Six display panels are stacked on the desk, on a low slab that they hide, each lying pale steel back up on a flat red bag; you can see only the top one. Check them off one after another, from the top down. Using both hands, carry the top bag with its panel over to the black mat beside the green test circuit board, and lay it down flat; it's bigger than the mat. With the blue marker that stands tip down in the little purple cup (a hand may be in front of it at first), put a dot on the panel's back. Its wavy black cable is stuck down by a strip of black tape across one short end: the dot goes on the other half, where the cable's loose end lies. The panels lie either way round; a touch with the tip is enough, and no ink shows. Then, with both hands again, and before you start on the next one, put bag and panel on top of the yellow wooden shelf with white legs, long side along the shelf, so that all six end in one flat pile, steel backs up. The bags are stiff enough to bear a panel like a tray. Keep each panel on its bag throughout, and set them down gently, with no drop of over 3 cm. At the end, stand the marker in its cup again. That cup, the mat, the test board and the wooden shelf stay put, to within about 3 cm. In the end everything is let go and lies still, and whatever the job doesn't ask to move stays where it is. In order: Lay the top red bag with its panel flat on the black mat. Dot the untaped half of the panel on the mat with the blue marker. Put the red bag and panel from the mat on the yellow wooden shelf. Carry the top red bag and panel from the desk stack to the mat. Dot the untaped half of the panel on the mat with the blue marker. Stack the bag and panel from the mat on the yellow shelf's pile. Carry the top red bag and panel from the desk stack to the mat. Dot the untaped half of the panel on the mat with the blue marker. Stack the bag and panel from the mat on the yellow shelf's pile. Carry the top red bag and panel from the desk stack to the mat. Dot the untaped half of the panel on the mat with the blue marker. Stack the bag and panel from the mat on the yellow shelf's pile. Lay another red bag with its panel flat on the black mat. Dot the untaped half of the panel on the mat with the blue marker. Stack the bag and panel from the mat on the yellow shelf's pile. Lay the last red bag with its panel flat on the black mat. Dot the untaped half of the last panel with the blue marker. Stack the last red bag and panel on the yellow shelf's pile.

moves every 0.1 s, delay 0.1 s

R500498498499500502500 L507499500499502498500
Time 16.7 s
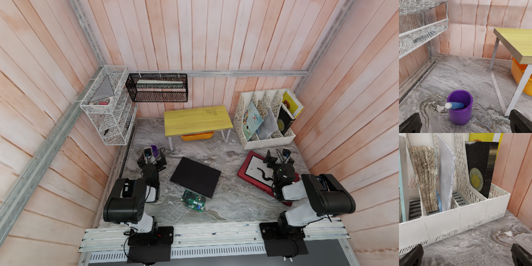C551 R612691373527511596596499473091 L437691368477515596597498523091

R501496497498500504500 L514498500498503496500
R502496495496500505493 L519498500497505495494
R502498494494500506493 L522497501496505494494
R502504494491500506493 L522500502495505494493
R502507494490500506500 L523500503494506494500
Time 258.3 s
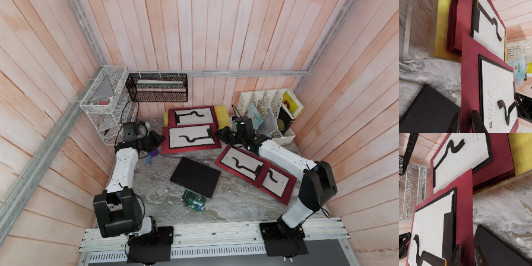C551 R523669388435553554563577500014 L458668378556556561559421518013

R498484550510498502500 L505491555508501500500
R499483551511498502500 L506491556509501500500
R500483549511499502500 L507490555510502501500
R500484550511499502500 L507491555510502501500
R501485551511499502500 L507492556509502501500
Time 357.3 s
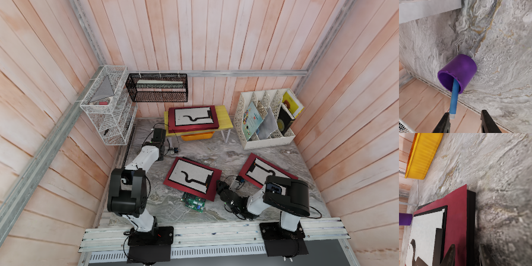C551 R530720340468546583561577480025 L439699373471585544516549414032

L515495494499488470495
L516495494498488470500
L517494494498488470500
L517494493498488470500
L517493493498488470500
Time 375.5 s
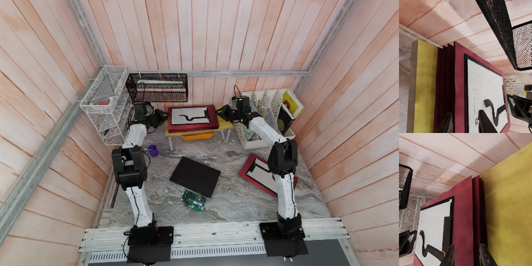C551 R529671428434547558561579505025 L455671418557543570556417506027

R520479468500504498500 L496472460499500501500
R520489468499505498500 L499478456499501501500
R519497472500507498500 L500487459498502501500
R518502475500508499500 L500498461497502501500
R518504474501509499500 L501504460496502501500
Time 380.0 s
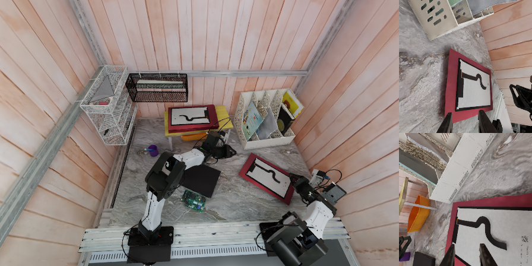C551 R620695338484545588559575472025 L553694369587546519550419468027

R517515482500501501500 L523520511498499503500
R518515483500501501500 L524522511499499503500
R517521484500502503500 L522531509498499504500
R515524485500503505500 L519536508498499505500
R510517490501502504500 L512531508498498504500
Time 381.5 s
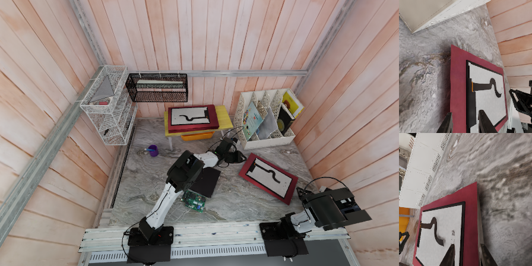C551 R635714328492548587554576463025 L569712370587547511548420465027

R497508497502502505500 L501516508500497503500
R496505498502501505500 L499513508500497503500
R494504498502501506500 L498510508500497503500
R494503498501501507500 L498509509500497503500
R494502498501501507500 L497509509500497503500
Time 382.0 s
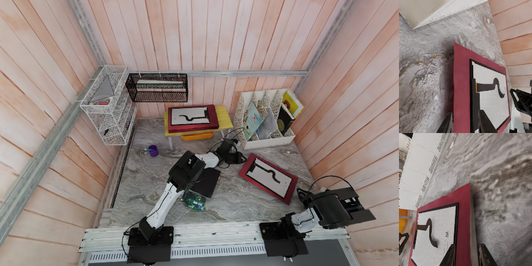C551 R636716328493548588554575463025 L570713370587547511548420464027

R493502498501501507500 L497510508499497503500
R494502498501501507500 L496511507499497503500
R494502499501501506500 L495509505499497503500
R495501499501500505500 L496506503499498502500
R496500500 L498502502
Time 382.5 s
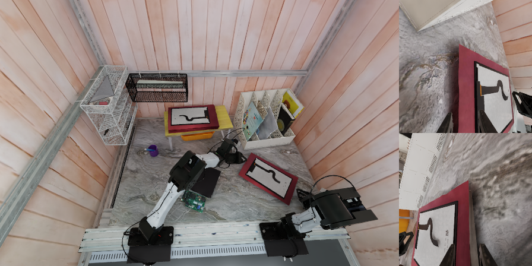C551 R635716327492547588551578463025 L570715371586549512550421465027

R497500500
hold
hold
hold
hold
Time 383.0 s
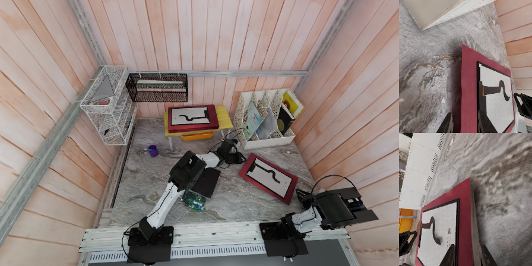C551 R634716327491546588549579463025 L570716371586549512551421466027

R499504502500500501500 L500504499500499500500
R498508503500501502500 L501509498
R498510505500500501500 L502511496
R498511506500499499500 L503513494
R501506505 L503510494
R503504503 L502506495
R500502503499501500500 L505505493
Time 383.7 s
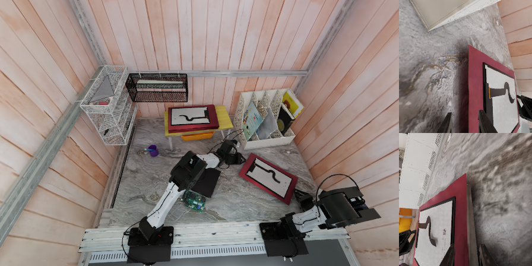C551 R633719329490546588549579464025 L570718372586550514551421466027

R497503503499502502500 L507506491499499500500
R495503504499502503500 L508506490
R497502504499501500500 L509505489
R500500504499500497500 L509504489
R501500504500500495500 L509503490
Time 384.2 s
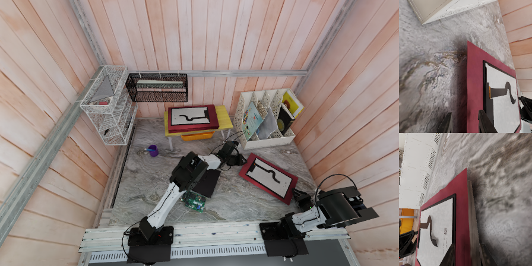C551 R631720330489546588546581464025 L572719370585550514552422466027

R500501503500500496500 L507503492
R500501503 L505503493
R501501502 L503502495
L503501496
L502502496
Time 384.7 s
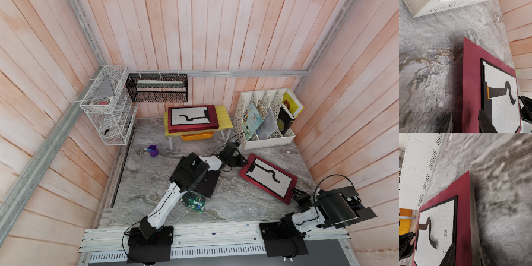C551 R631720330491545589549580464025 L574720369585550515552422466027

L503501496
L502502496
L501503496499501499495
L500503497499501500495
L498504498499501500494
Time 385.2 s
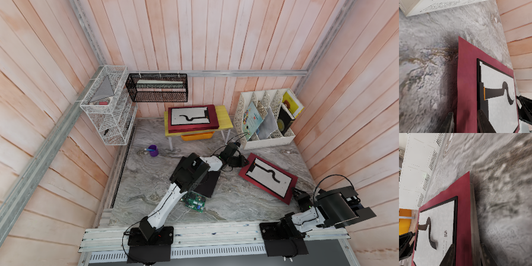C551 R631720331491545589549579464025 L575719369586549515551421466022

L498503498499501500494
L498502498499501500494
L499500499499501500494
L500499499500500500494
L500499499500500500495
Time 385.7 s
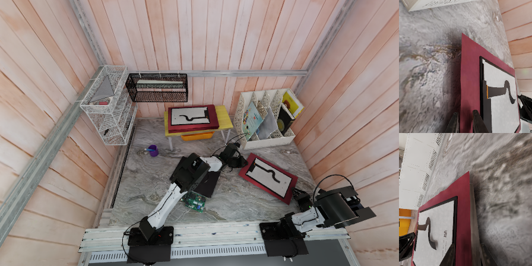C551 R631720331491546588549579464025 L574720368586550514551421466014

L500499499500500500495
L500499500500500500495
L500499500500500500507
hold
hold
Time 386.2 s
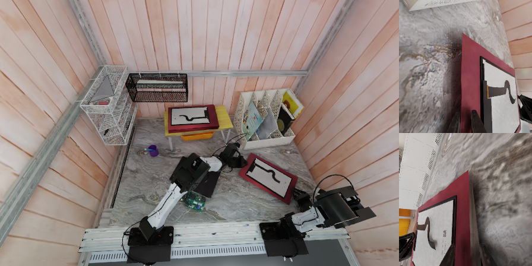C551 R631720330491546588549579464025 L574720368586549514551421467012

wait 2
R500500501499498499500 L500498500
R499500501498497499500 L500497500
R499500502498497501500 L500496500
R498499502497497503500 L500495500
R494499504497497504500 L499495500
R490500505497497504500 L497496501
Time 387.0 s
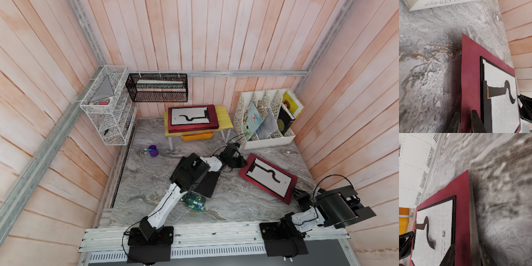C551 R631720331489549587550578462025 L574720368586549514551421467012

R488500505498497504500 L496495502
R486500505499497506500 L495495502
R485500504500497507500 L496495501
R484499505500497506500 L496496500
R483499505500496505500 L495496500
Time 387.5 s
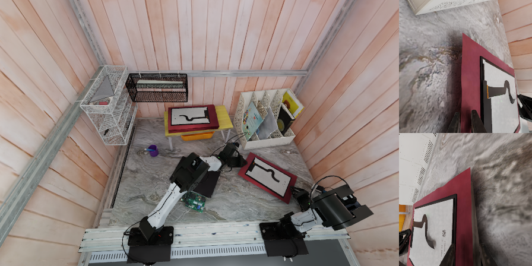C551 R630720333487552585553576462025 L573720369586549515551420467012

R483499505500496505500 L495495500
R485499503501497506500 L496495499
R487499502501498507500 L497496498
R488499501502499507500 L498496498
R488499501502499507500 L498496498
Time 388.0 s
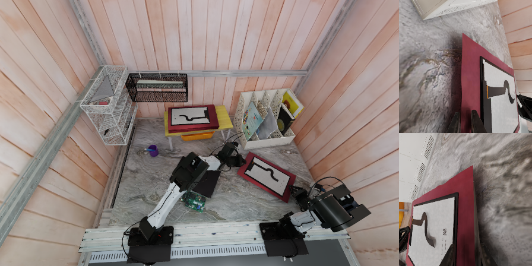C551 R628720334485553584554575462026 L572720370586549515551420467012

R488499501502499506500 L498496498
R488499501502498506500 L498495498
R488499500502498506500 L499496498
R490499500501499505500 L500496498
R492499500501499505500 L501496499
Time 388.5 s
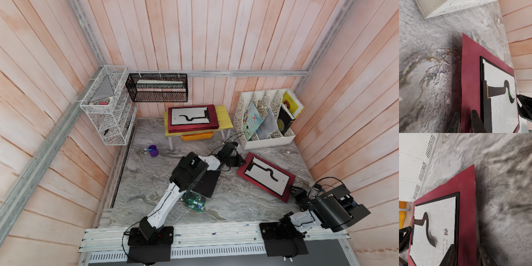C551 R627720334483551584552577463026 L572720370586550514551421467012

R496500500501500503500 L501496499
R498500500 L502497500
L502497500
L502497500
L502497500
L502497500
L502498500
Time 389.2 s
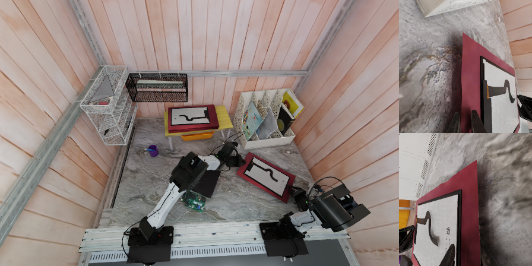C551 R626720334482551584551578464026 L571720369585550514552421467012

L502498500
L502498500
R501499499 L502498500
R502499499 L502498500
R502499499 L502498500
R503499499 L502498500
R503499499 L502498500
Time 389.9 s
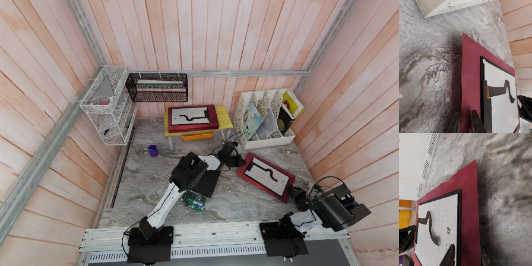C551 R625720333482550585549579464026 L571720369585550514552421467012

R503499500 L502498500
R504499500499499498495 L502498500
R504499500499499498495 L502498500
R504499500500499498494 L501498500
R504498501500500498494 L502498500
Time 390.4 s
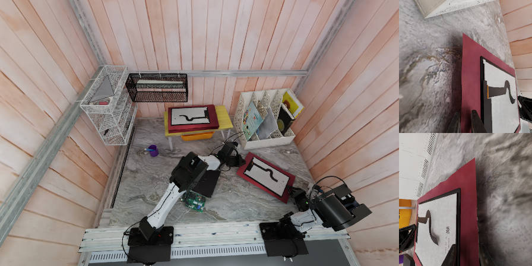C551 R625720333481551584549579463022 L571720370585550514552421467012

R504499501500500498495 L502498500
R504498501500500497495 L502498500
R504498501500500497507 L501498500
R504499501 L501498500
R503499501 L501498500
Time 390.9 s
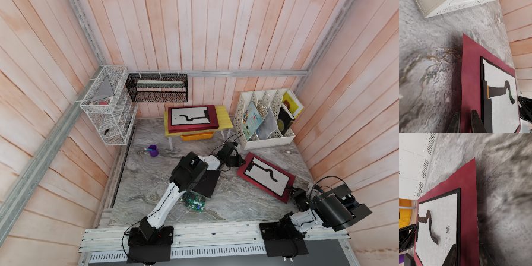C551 R625720333480551584549579463022 L571720370585550514552421467012

R503499501 L501498500
R503499501 L501498500
R503500501
R503501501
R502501500
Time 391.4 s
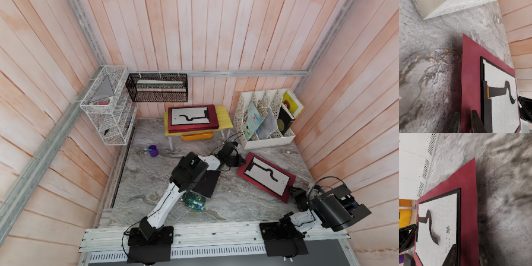C551 R625720333481550584549579464022 L572719370586550515552421467012

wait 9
R502492500 L501491500
R502483501 L501483501
R500474501499502501500 L499472501501501499500
R497469501499502504500 L497466500
R491470501497503506500 L491466502
R486473502496504509500 L486468503500501501500
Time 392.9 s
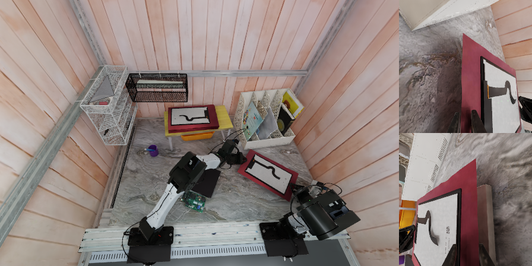C551 R626710334483550585552578465022 L571710370586549516551421467012

R478478506495502510500 L475474505499498501500
R472483509494499511500 L466480505498494502500
R470491514493495510500 L458490504497491502500
R471496519494493508500 L457495504498489501500
R473499523495492506500 L457498505500487500500
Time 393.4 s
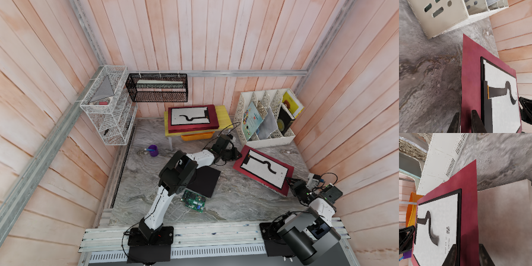C551 R615703339475552582552578466022 L558703371582552521556422474012

R474499527498491504500 L458497507502487498500
R474498529499491503500 L458496508504487498500
R474497531500491502500 L458494509505487497500
R484495523501495502500 L472493509506491497500
R483493524502495501500 L472491509507492497500
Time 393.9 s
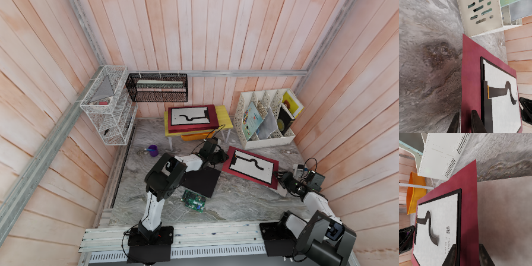C551 R602705348461555574556578472022 L540705369577555534561422487012

R480491527502494501500 L468490509507492496500
R482492524502495501500 L471491508506493497500
R479492525502496500500 L469490507507494497500
R476492526502497500500 L466489507507494496500
R479493523 L470491505506495496500
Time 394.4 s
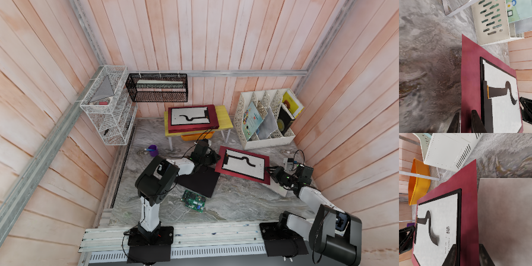C551 R591705354453555569559578478022 L528704369573554542562422493012

R477493522502499500500 L469489504507497497500
R475493521502501499500 L467489504507499496500
R480493519 L472489503507500497500
R478493517503503499500 L471489502507502496500
R475493516503504499500 L469488501508504496500
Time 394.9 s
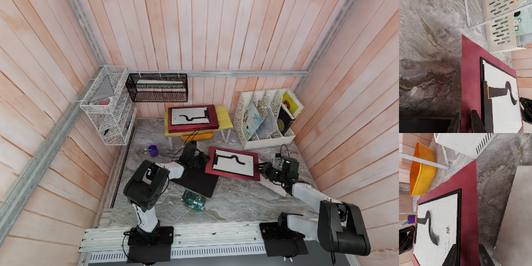C551 R579704358448555566560578483022 L515704368569553548563422496012

R481495514502505499500 L475490500507504497500
R479497511502507499500 L474491498507506497500
R477498508502508499500 L472492497507507497500
R471500503502509500500 L466495495507509497500
R472502500502511500500 L467496494507510498500
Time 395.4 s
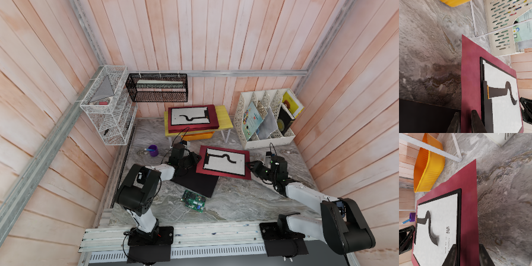C551 R565703358448553567562577486022 L500703367569551551562421495012

R475504496502513500500 L470498493506512498500
R475504495501513500500 L471499492506512498500
R477504493501513501500 L473500492505512498500
R478504492501513501500 L474501491505512499500
R479504491501514501500 L476501491506513499500
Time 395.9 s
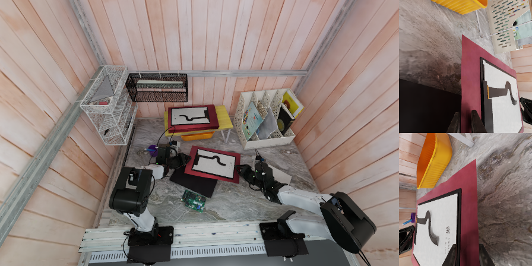C551 R551704353453552571561578484022 L487704366573550547561421489012

R479503491501514502500 L476500492506513499500
R479502491502515502500 L477500493507514499500
R478500491502515502500 L477500495507514500500
R477499490501514502500 L477502496507514499500
R476500489500513502500 L477505495505514499500
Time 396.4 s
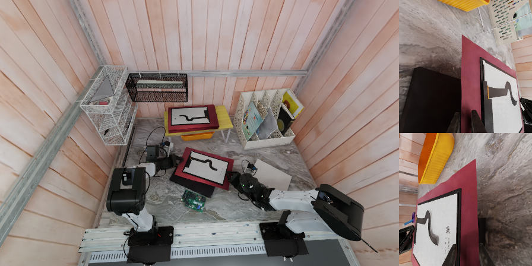C551 R539705345459550577558579480022 L477704364576549542561423480012

R475502488500512502500 L477509493503513499500
R475502488500511502500 L477511492502512499500
R484501493500509502500 L484510492501509499500
R489506495499505500500 L488515491498506498500
R491510497499503498500 L491518491495504498500
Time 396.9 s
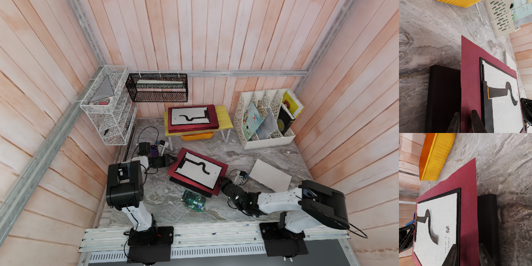C551 R530706338464549579555580475022 L470704363579549536559424473012

R490513496499501497500 L490521491494502497500
R490512497499501496500 L491519492493501496500
R491510497500500496500 L492516492493501495500
R493509499500499497500 L494515494494500495500
R495509500501499497500 L496515494494500495500
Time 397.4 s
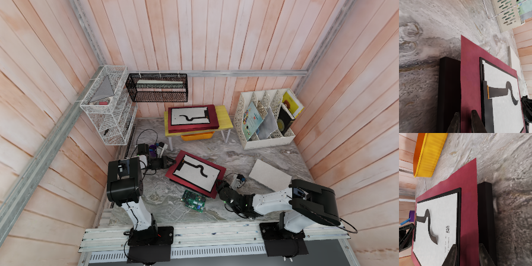C551 R527711336466551579556579473022 L468709363580551533559424474012

R496509501 L497516495495500495500
R496510501 L497517494495500495500
R497511501 L498518494495500495500
R497508501 L498515493495500495500
R498505500 L498512493495500495500
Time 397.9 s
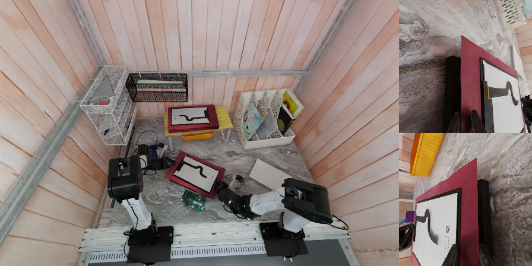C551 R526713337466551579556578473022 L467712363580551533559424474012

R498503500 L499510492495500495500
R498503500 L499510492495500495500
R498503500 L499510492495500495500
R498503500 L499510492495500495500
R498502500 L499508492495500495500
L499505493496499496500
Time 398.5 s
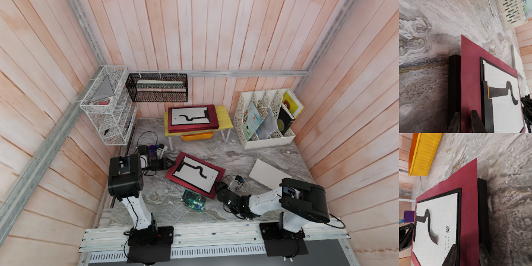C551 R526714336467551579557578474022 L467714363581550532558423474012

L500502494497499497500
L500501496497499498500
L501500497497500499500
L501500498497500499500
L502500497497500499500
L502499498
L502499498
L502499498
L502499498
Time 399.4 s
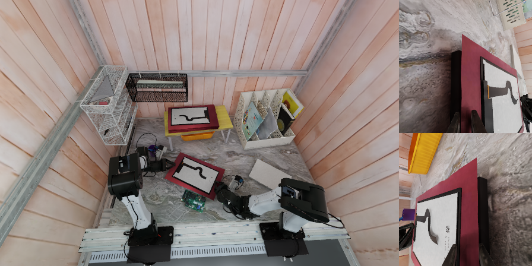C551 R526714336466551579558577475022 L466715362581549532557422475012

L502499498
L502500498
L502500498
L502500498
R500505501 L502505498
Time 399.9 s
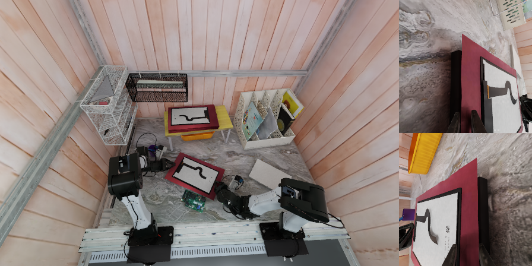C551 R526715336466551579558577475022 L466715362581549532557421476012

R501511500 L502510498
R501513500 L502513499
R502513500 L502514499
R502508499500499502514 L502509499501500498514
R502504499500499502508 L502505498501500498514
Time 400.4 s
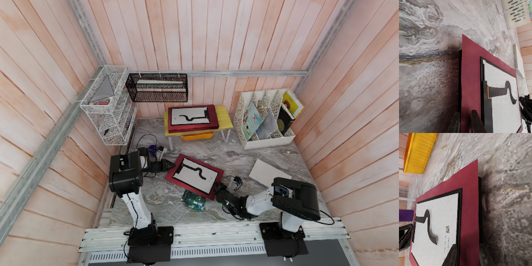C551 R525719336467552578560576475027 L466718362581549531557421478017

R503500499501500503500 L501502500502500499508
R506499500501502503500 L497503504504500502500
R506498501501503504500 L497503504504500502500
R506498501501503504500 L497503504504500502500
R506498501500503503500 L496503504504500502500
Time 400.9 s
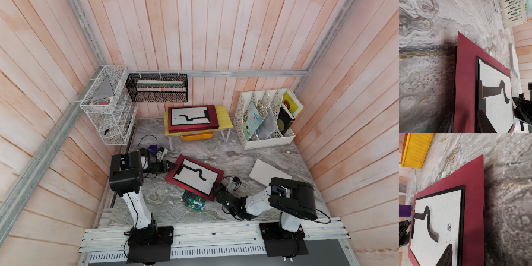C551 R525720336465552578560576477031 L468718361583547529554418479025

R508498502502506502500 L495503505504499503500
R510499503504509501500 L495503505504499503500
R511499503505510500500 L494503505503499503500
R512502502505510498500 L494503504502499503500
R511503501504509497500 L494503503501499503500
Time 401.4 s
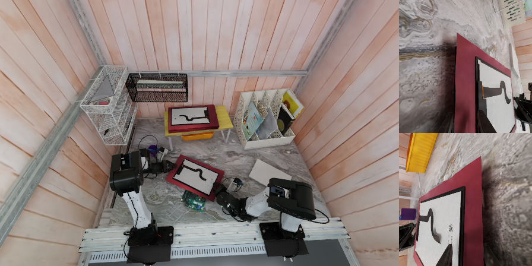C551 R526719336467548581556579476030 L468719361583547530554419477025

R510505500504507496500 L495503503500499503500
R509505501503506495500 L487503506502500504500
R508504502502505496500 L479503509504500505500
R508503503501504496500 L473493511506499508500
R508504502501504496500 L471484510508498510500
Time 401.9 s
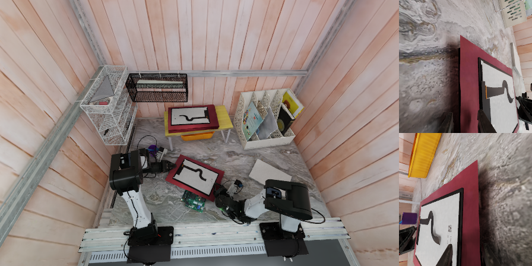C551 R526719335469546583555580476030 L464719363582547532555421474025

R508504502500503496500 L472472509511498513500
R508504502500503496500 L470462511514497516500
R507504501500503496500 L474465512513497515500
R506504501500502496500 L472465512514497515509
R504503500500501497500 L471467510514497516509
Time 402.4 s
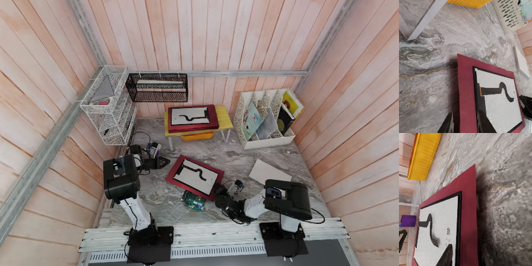C551 R527719336472546584556579475030 L457708365577550539563431465029

R503503500 L473470509513497515505
R502503499 L466469511516497516500
R502503499 L460472512518498517500
R501503499 L463479510514497515500
R501503499 L459483510514497516500
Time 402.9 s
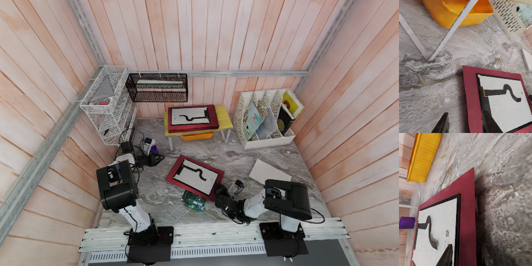C551 R528720336473546585556579475030 L447700367570551550571446456034

R501503499 L456485509514497516500
R501502499 L456486509513496515500
R501502499 L454488510512495515500
R501502499 L458491510510495513500
R501502499 L460493510508494512500
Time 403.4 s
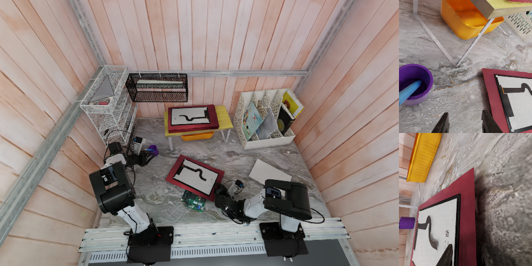C551 R528720336473546585556579475030 L434696369562551559578460452034

R501502499 L465500512507495511500
R501502499 L472505513505496509500
R501502499 L476508514504496509500
L477506513504496508500
L478502512504496508500
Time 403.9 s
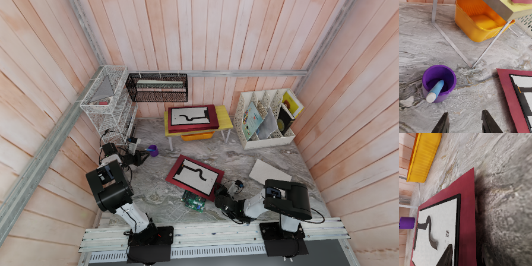C551 R528720336473546585556579475030 L428698371558550564581466452034

L478502512504496508500
L479501512504496508500
L480501512504496508500
L479502512504496508500
L480501511503496508500
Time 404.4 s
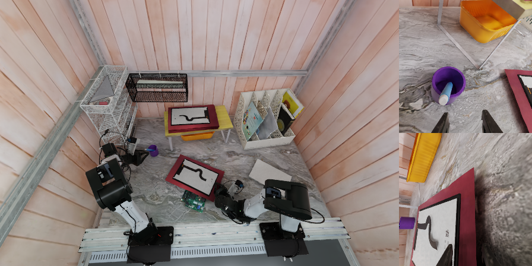C551 R528720336473546585556579475030 L426700373557549566582470451034

L482500509502496507500
L483498508502496507500
L484497507502496506500
L484498506501496506500
L485498506501496506500
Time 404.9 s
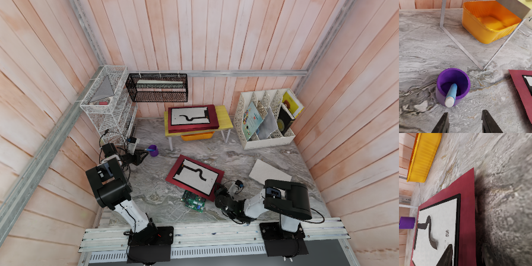C551 R528720336473546585556579475030 L425700374556549567583473451034

L487499505500497505500
L491499503500498503500
L496500501
L499502499
L501502499
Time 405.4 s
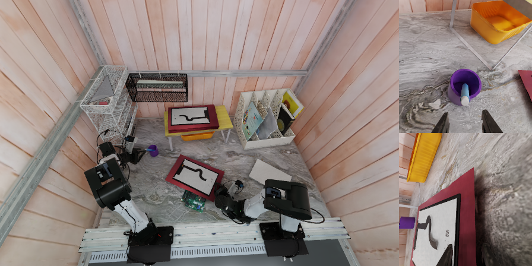C551 R528720336473546585556579475030 L421700376551551569586477454034

L501501499
L501501499
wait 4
R500501500500501500495 L505504504499499499500
R500501499500501500495 L508509509497499498500
L512513514497499498500
